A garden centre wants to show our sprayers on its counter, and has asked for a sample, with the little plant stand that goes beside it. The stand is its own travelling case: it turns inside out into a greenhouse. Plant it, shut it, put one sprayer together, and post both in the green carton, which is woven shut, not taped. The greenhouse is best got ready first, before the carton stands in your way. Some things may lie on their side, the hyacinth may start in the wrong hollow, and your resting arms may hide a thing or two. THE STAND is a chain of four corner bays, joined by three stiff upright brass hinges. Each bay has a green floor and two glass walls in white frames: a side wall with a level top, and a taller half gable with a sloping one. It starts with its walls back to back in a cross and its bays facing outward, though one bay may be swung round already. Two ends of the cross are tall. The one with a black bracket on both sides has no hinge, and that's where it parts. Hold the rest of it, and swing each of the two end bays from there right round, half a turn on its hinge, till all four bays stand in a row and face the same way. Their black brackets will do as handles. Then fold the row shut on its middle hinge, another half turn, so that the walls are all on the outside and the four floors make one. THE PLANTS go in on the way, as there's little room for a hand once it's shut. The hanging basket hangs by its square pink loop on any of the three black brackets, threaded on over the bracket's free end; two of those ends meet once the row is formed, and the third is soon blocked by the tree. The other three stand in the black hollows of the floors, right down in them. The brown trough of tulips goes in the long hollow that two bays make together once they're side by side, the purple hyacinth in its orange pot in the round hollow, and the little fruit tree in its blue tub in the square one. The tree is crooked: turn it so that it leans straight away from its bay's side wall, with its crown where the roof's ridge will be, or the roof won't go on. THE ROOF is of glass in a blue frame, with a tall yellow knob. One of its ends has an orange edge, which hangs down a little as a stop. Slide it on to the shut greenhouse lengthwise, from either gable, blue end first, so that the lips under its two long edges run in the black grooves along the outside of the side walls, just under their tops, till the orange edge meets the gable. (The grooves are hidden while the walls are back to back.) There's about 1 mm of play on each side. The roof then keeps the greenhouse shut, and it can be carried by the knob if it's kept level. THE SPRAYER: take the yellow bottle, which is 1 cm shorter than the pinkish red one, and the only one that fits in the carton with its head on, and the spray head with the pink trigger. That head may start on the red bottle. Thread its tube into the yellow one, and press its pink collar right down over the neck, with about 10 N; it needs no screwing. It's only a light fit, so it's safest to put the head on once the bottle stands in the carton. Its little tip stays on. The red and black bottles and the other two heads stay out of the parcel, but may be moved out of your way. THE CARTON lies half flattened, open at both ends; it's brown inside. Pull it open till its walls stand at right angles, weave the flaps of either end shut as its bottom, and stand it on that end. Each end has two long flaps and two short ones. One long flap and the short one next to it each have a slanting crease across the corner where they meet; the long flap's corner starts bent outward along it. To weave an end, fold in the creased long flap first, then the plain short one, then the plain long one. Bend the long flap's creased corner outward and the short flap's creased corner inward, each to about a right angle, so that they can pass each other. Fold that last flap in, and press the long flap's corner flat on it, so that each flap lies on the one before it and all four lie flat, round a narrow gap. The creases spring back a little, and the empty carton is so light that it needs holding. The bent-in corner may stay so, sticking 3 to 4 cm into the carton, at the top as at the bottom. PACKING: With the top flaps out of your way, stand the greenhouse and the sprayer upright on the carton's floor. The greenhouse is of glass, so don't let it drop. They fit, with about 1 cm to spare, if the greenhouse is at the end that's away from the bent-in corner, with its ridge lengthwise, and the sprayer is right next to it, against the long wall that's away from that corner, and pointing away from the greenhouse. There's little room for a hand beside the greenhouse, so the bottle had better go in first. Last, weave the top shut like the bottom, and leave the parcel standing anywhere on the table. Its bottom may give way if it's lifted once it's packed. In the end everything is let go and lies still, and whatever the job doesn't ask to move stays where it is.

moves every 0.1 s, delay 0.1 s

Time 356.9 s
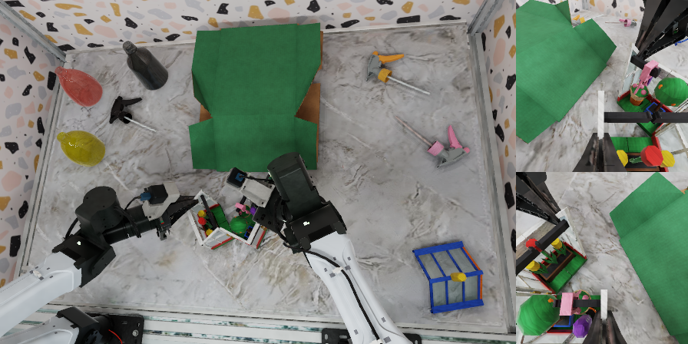C571 R465683289432569525537503593005 L437684289584541535539498408005

R474492485504466501497 L520492488504530499497
R480492485503473501497 L517492488503524498496
R481492483502476502497 L514492486503521498497
R482492482502479502497 L513492486502519497497
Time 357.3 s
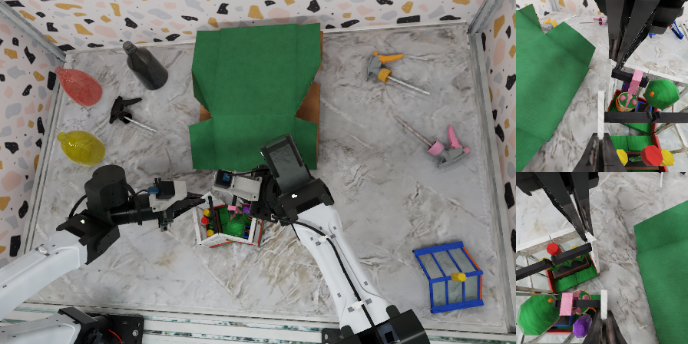C571 R460683289428568511516501599005 L441684289589541520522499402005

R483491484501480502497 L512492488501518497496
R484491485501482502497 L511492489501516497496
R485494485500484502497 L510494489500514497496
R487496486500485502497 L509496489500513497496
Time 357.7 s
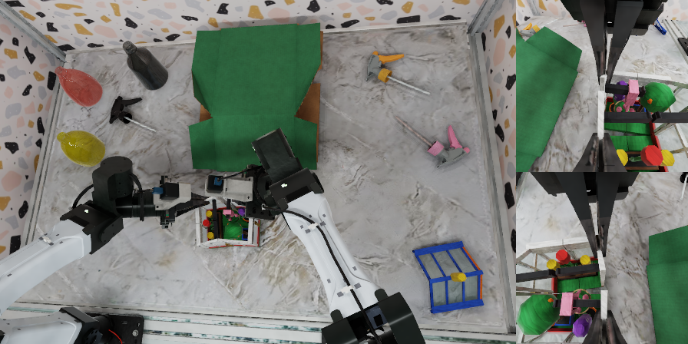C571 R457683288427569501502500600005 L443684288591541509509501400005

R487498486500486502497 L509498489500513497496
R489498486500488502497 L508499489500511497496
R491498487499490502497 L506498489500509497496
R492498488499491502497 L505498490500507497496
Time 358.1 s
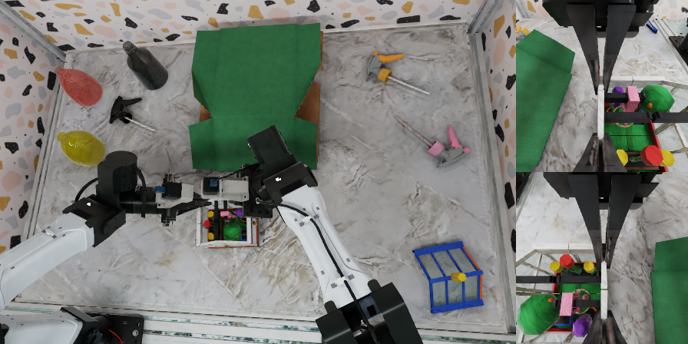C571 R455683287428569497496500600005 L444684288591541503503501400005

R492498488500491502497 L505498490500507497497
R492498488500492503497 L505498490500507498496
R492498488500492503497 L505498490500507497496
R492498488500492503497 L505498490500507497497
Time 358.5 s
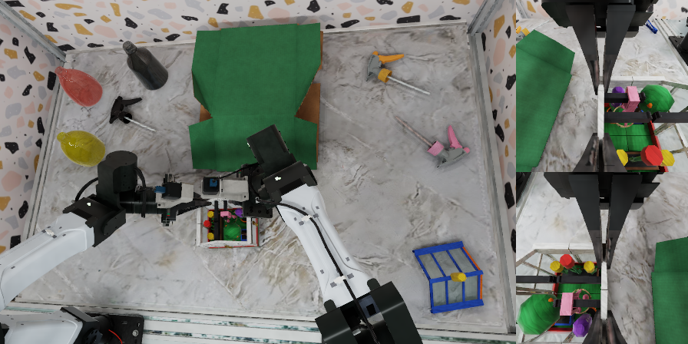C571 R455683287428569496495500600005 L444684287591541503503501400005

R492498488500492503497 L505498490500507497496
R492498488500492503497 L505498490500507497497
R492498488500492503497 L505498490500507497497
R492498488500492503497 L505498490500507498497
R492498488500492503497 L505498490500507498496
R492498489500492503497 L505498490500506498496
R492498490500492503497 L505498490500506498496
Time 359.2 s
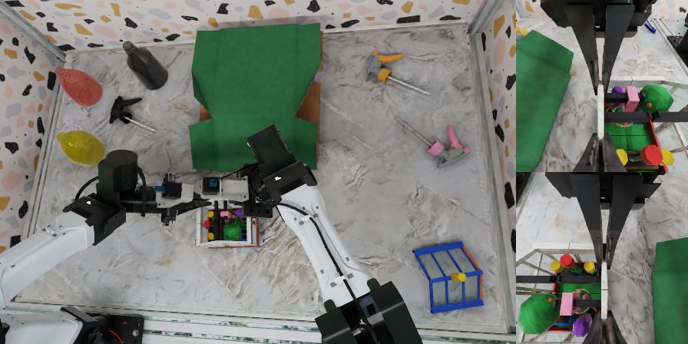C571 R455683287428569496495500600005 L444684287591541502502501400005

R492498490500493503497 L505498490500506498496
R492498490500493503497 L505498490500506498496
R492498490500493503497 L505498490500506498496
R492498490500493503497 L505498490500506497497
R492498490500493503497 L505498490500506497496
R492498490500493503497 L505498490500506498496
R492498490500493503497 L505498490500506498496
R492498490500493503497 L505498490500506497496
R492498490500493503497 L505498490500506497496
R492498490500493503497 L505498490500505497496
R492498490500493503497 L505498490500505498496
R492498490500493503497 L505498490500505498496
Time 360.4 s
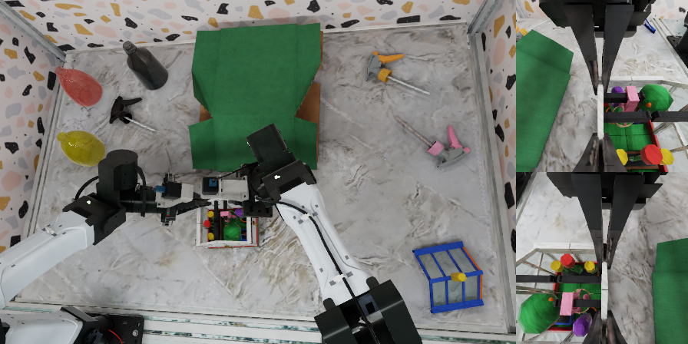C571 R455683287428569496494500600005 L444684287591541502502500400005

R492498490500493503517 L505499490500506497516
R492498490500494503517 L505499490500505498516
R493497490499495503513 L505498491500505498513
R499496497 L503496495
R501497500497503501500 L502495497
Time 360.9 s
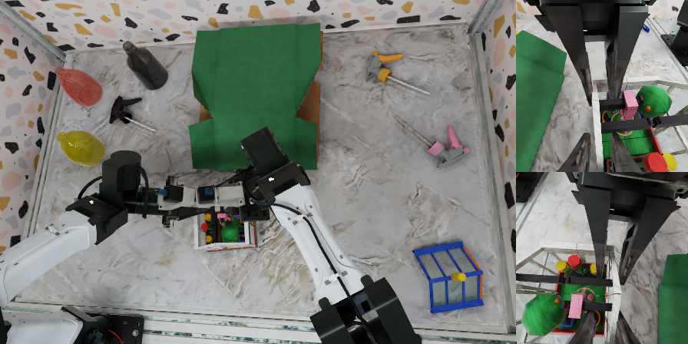C571 R453683284427568491485497599020 L445685286592540498498501400020

R501497501496504501500 L502495498
R513488503495505500500 L488489498
R525478505495505500500 L475484497
R523478505495506500500 L477484498
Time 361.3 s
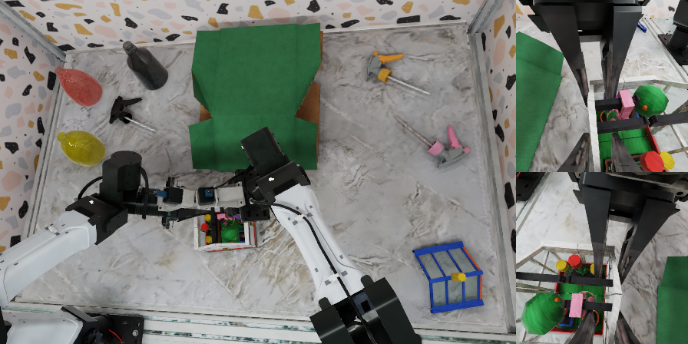C571 R453683284427568490483496598020 L444685284592540496496500400020

R531477502495511500505 L473480490500494501500
R536477497496515498505 L475476480501492502500
R541475495497518498500 L471474473501489504500
R545480494496521497500 L468480472499485506507
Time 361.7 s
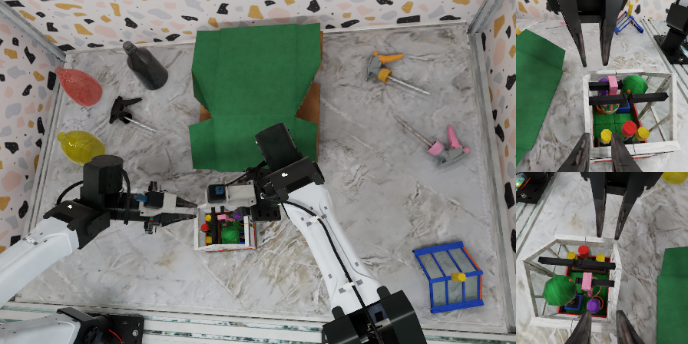C571 R460678283427567491486498599025 L436680281592540500500500400020

R547488493494523496500 L467487472496483508507
R549495493493525494500 L467492469494481509500
R537498497494521495500 L476496480494485507500
R537499497494521494506 L475498479493484507500
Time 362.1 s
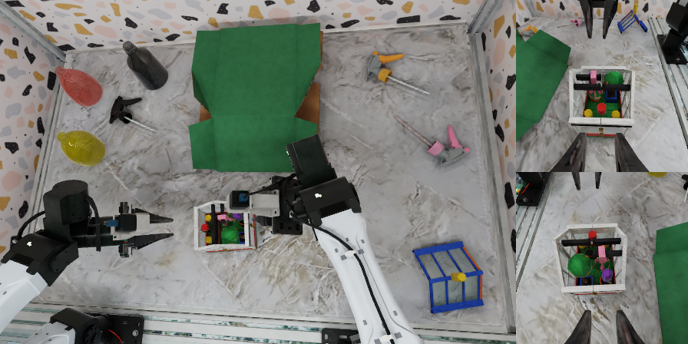C571 R471674278426567500499499600025 L427673272589544512512503401026

R540500497494523494506 L472499477492482508500
R549501495494526493500 L467496471492480509500
R539499497495522494500 L475496478494484507500
R539500496495522494500 L474500478492484507500
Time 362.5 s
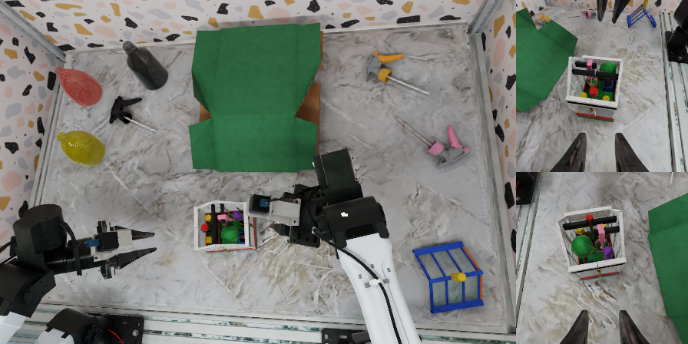C571 R482672275429569510514501599030 L419668263584549524526505403026

R542503494494523494500 L472501475491483507500
R549504492493526494500 L468497472492481508500
R552503490493527493505 L471492472495482507500
R552503488493527493505 L474492476496484507500
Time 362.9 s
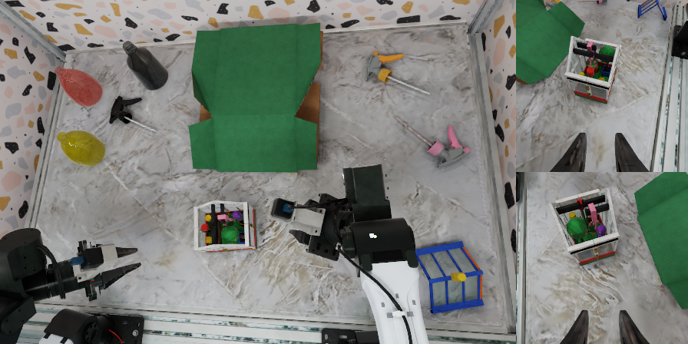C571 R492672272433571519530502595032 L411667255577555533538503408026

R549505487493525494500 L478495481495486506500
R549507485493524494500 L484499488495489505500
R550507484493524494500 L489499493497493503500
R548507484493523494500 L493498498500495502500
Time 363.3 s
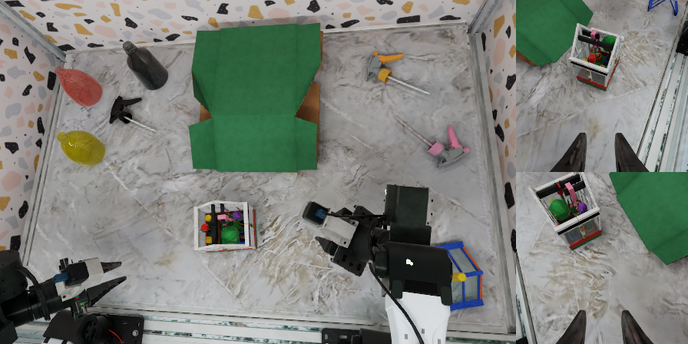C571 R504672269439573529546503589034 L407667251571560536545500411026

R547507482493523494505 L494496501502495501500
R547508481492522494505 L496494502503496501500
R545509480492521494500 L496494503503496501500
R546509479492521494500 L496494503503496501500
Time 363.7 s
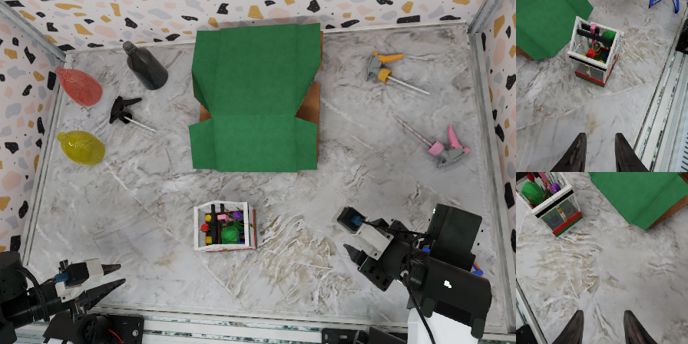C571 R519672265449576539565504576039 L406668250571561536546498411026

R546509478492521494500 L496494503503497501500
R544508479493521494500 L496494503503497501500
R543508478493521494500 L496494503503496501500
R544508478492521495500 L496493503504496501500
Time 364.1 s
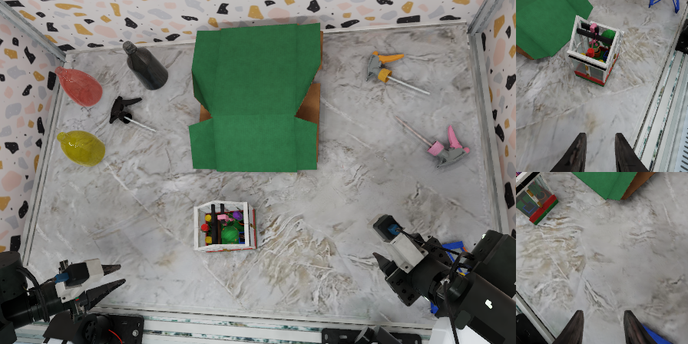C571 R532674261459579546577503564039 L406668250571561535546498411026

R543508478492520495500 L496493504504496501500
R543509478492520496500 L496493504504497501500
R545508479492521495500 L497493504504497501500
R544506480493521495500 L497493503504497501500
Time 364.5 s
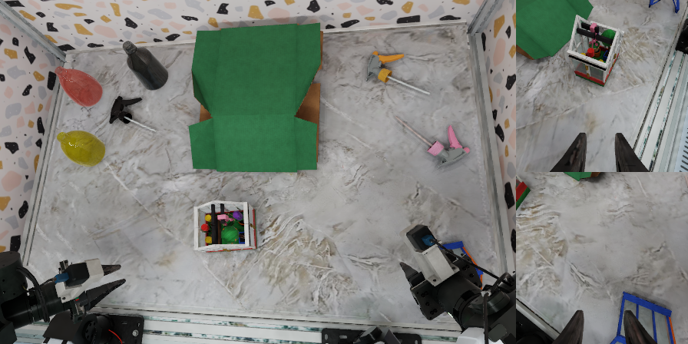C571 R543676256468581549586503551039 L406668250570561536546498411026

R543507481493520494500 L497493504504496501500
R541508482494519494500 L496493504504496501500
R538508483494518495500 L496493504504496501500
R534507484494516495500 L496493504504496501500
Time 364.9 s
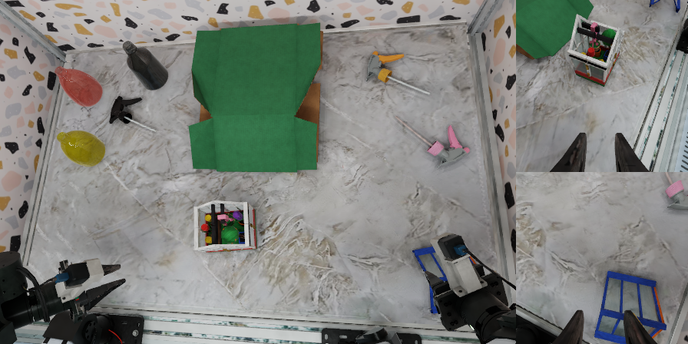C571 R553679252477583551593502538039 L406668250570562536546498411026

R527505487494514496500 L497493504504496501500
R523506488494513496500 L496493504504496501500
R520507488494512497500 L497492504504496500500
R519507488495513498500 L497492504504497500500
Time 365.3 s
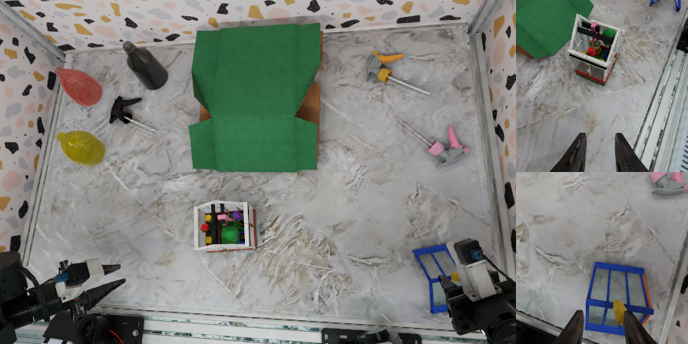C571 R559680250482584551595500532039 L406668250570562536547499411026

R517509488495513499500 L497492504504497500500
R515509488494512499500 L497492503504497500500
R513511488494512500500 L497492503504497500500
R512512487494512501500 L497492503504497500500
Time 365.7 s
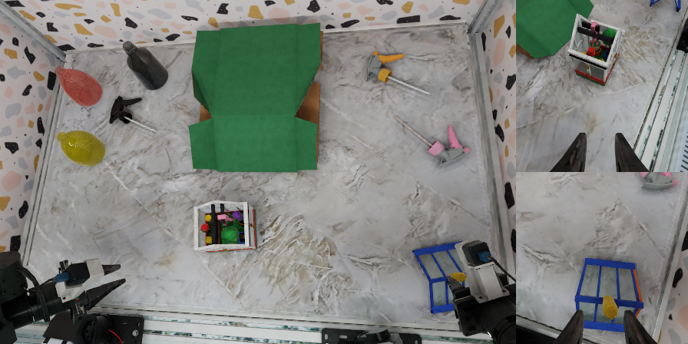C571 R562681250486584552596498529039 L406668250570562536547499412026

R510510487494512501500 L497492503504497500500
R508508488494511501500 L497492503504497500500
R506506489494510501500 L498492503504497500500
R505506489494510502500 L498493503503498500500
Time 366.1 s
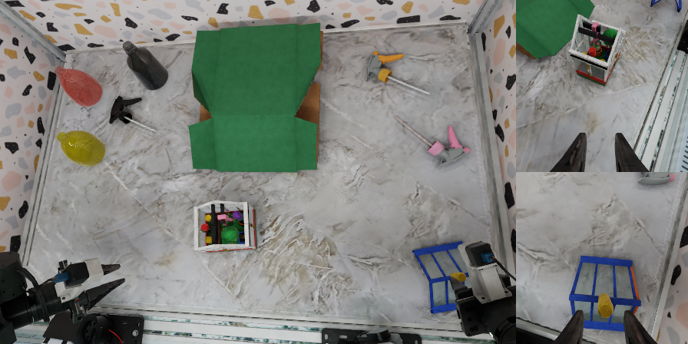C571 R564683249488585552596497528039 L405667250570561537547500412026

R504505489494510502500 L498495502502498500500
R504505489494510502500 L498497502
R504505489495510502500 L499498502
R504505489495510502500 L499498502
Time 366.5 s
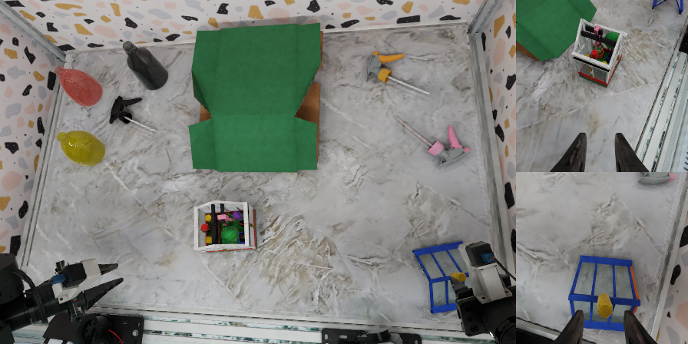C571 R564683249488585552596497528039 L405666251570561538548501412026

R504505489495510502500 L499498502
R504505489495510502500 L499498502
R504505489495510502500 L499498502
R503504491495509501500 L499498502
R503502494496507501500 L499498502
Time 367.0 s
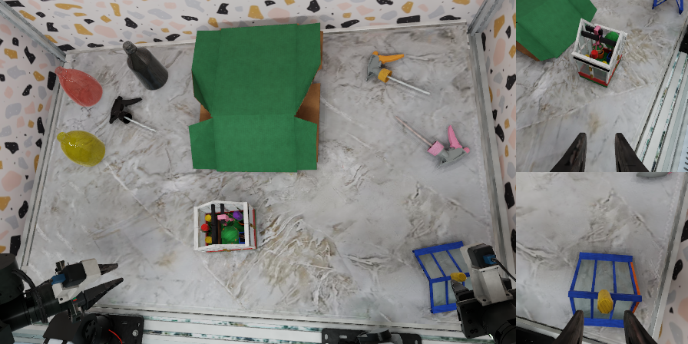C571 R564684247489586550597499524039 L405666251570561538548501412026

R502500496498505500500 L499498501
R502499498499504500500
R501499498499503500500
hold
